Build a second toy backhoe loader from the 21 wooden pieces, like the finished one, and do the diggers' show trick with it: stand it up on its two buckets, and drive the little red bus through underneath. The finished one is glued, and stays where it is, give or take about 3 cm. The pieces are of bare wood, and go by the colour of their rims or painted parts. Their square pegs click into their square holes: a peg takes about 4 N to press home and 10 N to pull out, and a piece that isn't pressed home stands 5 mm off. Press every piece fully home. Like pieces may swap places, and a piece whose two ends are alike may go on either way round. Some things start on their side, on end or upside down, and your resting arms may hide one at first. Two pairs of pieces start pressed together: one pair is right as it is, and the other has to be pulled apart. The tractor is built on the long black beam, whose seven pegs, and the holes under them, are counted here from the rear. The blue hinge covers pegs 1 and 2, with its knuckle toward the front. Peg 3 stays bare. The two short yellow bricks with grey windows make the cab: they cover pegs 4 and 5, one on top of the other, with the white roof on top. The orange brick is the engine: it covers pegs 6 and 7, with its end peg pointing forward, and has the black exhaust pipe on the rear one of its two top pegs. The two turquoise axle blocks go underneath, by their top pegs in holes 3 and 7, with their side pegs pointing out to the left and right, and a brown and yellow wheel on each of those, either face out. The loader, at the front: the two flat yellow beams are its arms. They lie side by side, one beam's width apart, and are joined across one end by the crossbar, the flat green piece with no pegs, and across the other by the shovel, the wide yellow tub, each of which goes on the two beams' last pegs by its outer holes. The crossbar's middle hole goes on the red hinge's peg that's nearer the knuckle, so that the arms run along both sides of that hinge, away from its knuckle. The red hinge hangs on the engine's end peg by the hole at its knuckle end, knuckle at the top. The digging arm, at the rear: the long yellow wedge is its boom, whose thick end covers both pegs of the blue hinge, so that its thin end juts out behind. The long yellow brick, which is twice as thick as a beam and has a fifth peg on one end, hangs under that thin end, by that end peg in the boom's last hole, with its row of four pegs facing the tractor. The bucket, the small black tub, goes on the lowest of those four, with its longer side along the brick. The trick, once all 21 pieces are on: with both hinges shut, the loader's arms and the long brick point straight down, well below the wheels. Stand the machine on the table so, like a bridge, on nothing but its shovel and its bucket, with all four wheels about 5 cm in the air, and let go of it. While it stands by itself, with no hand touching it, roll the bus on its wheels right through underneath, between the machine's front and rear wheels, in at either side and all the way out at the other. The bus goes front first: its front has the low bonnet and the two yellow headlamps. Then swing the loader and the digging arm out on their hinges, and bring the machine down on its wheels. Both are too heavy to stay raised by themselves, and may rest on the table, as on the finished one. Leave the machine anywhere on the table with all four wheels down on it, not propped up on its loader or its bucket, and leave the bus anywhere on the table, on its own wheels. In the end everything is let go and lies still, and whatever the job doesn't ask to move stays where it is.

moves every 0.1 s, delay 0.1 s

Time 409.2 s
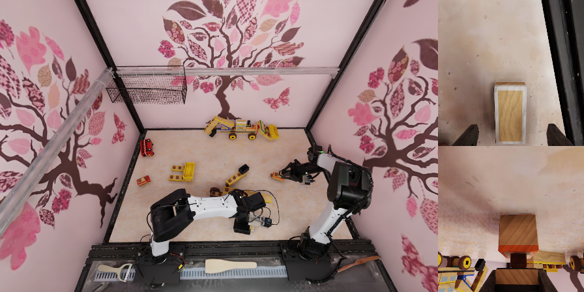C551 R588708373441578521467501406031 L533713308525597493475500403059

R502503498
R502490503502500499490
R503476508505500499490
R502482505503500500490
R498486502502500502490
R495490500502500505490
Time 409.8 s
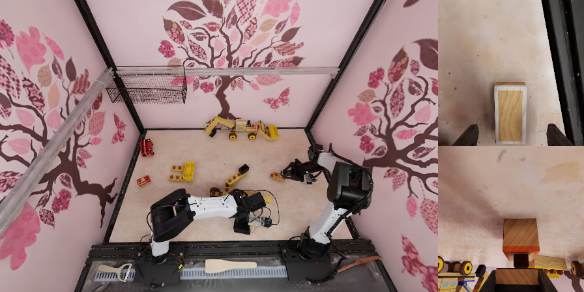C551 R590708373445581520467500406031 L533713308525597493475500403059

R494490500502500505490
R491491499502499505490
R488492498501498505490
R487492498501497504490
R489493498501498504490
R492493498501499505490
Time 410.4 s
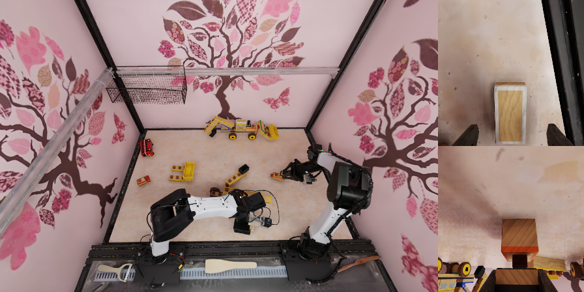C551 R589708372446582519468500405031 L533713308525597493475500403059

R495493498501500505490
R495493498501500505490
R495493498501500505490
R496493499501500505490
R496494499501500505490
R496494498501500505490
R496494499501500505490
R496494498501500505490
R496494498501500505490
R496494499501500505490
R496494500502500505490
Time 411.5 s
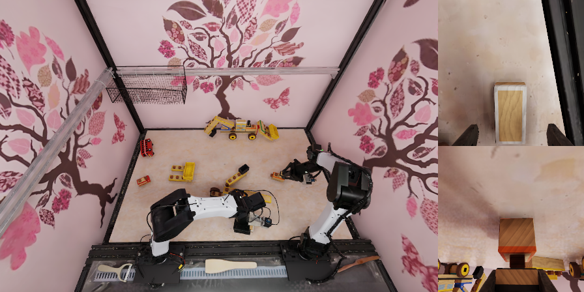C551 R589709371445582518468499405031 L533713308525597493475500403059

R496493502503500504490
R496493502503500504490
R496494503503500503490
R498494504503500502490
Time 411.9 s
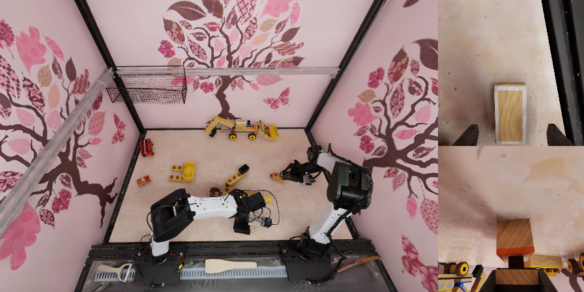C551 R588708371443580518467498405031 L533713308525597493475500403059

R499495503
R500497503
R501499503
hold
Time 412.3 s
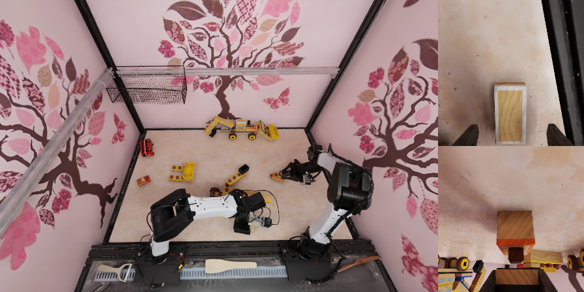C551 R588707372442579519468499405031 L533713308525597493475500403059

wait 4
R501499499
R501496499501501499490
R501499498500502499490
R501502497
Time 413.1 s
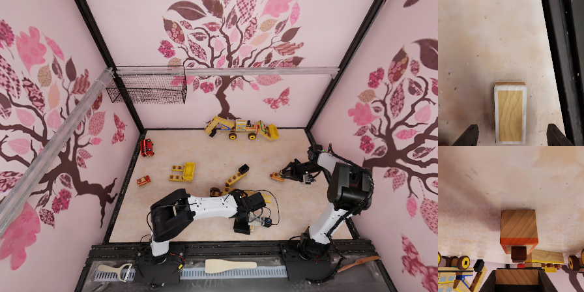C551 R588707372442579520467501405031 L533713308525597493475500403059

R501504498
R501505498
R502503500
R502502500
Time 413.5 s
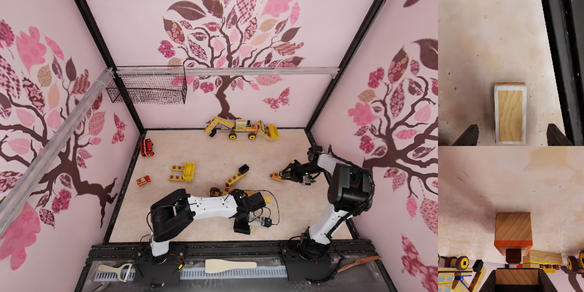C551 R588707371442579520467501405031 L533713308525597493475500403059

R502501500
R501501500
R501502500
R501502499
R501502499
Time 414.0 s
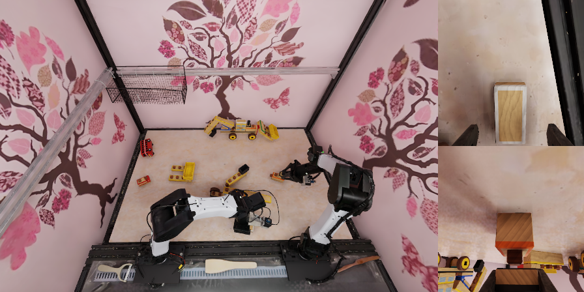C551 R588707371442579521467501406031 L533713308525597493475500403059

R501502499
R501502500
R501502500
R501503500
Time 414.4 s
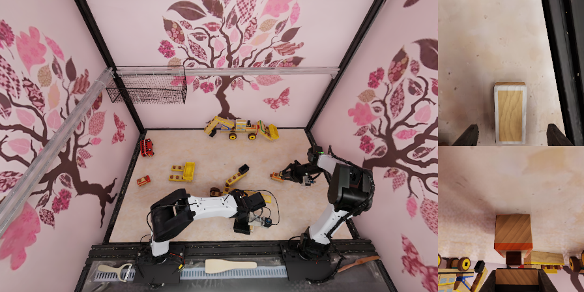C551 R588708371442579521466500406031 L533713308525597493475500403059

R501502500
R500503500
R500503500
R500503500
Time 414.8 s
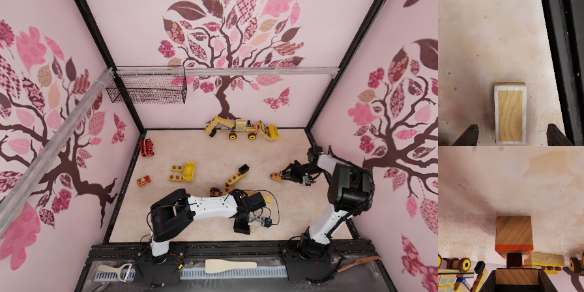C551 R588708371443579521466500406031 L533713308525597493475500403059

R500503500
R500503500
R500503499
R500504499
R500505499
R501511498498500501490
R502517496497500501490
R503520494496500500490
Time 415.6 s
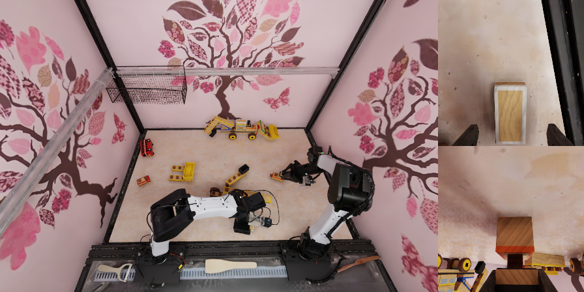C551 R588708371443579522466501406031 L533713308525597493475500403059

R504524492495500499490
R503523492495499498490
R503523492494499498490
R503523492494499497490
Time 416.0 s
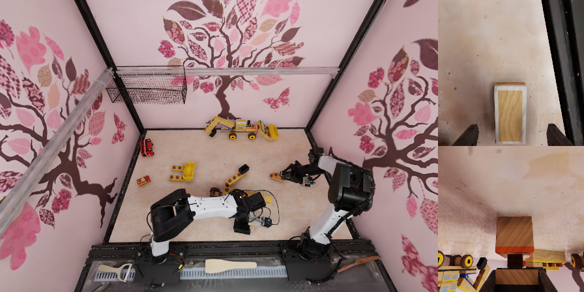C551 R588708371440577523464500407031 L533713308525597493475500403059

R503523492494499496490
R503523492494498496490
R503523492494498496490
R503523492494499496490
R503523492494498496490
R503523492494498495490
R503523492494498495490
R503520494495498494490
R504518496495498492490
R504520494494499491490
R503523492492499490490
R504520494493499489490
R505518496493499487490
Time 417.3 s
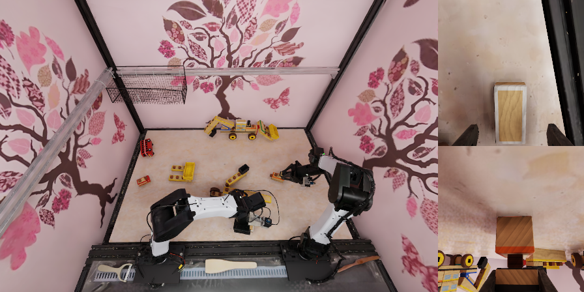C551 R588708371440576523464500407031 L533713308525597493475500403059

R505520494493499488490
R505523491492499489490
R505523490492499491490
R505522490492499491490
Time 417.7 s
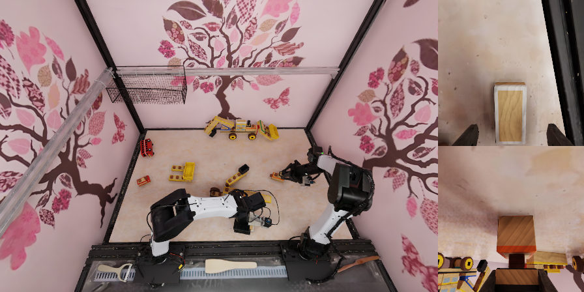C551 R588708372442578522464500407031 L533713308525597493475500403059

R504516495496499495490
R502510499499499499490
R502506499
R501503499
R501504498
R501504499
R501504499
R501504499
R501504499
R501504499
R501503499
R502503500
R501503500
R501503500
R501503500
